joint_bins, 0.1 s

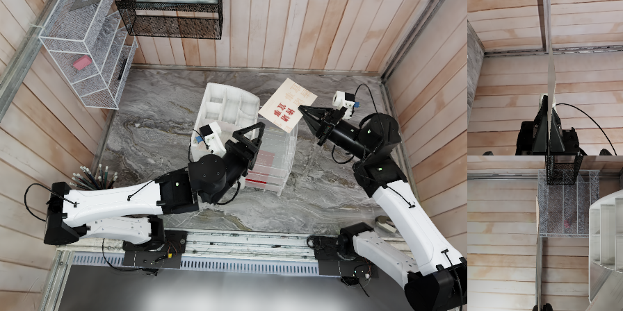R joints 18 52 45 10 -36 92, 272 -113 361, 58 82 4, 1 4 -100, 1. L joints -76 60 52 6 -41 -88, 190 1 363, 82 -58 -1, -2 -5 100, 67. Camera -166 42 934, 47 2 -88, 4 -100 0

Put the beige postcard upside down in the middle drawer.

128 128 128 128 128 128 0 130 129 129 129 130 128 185
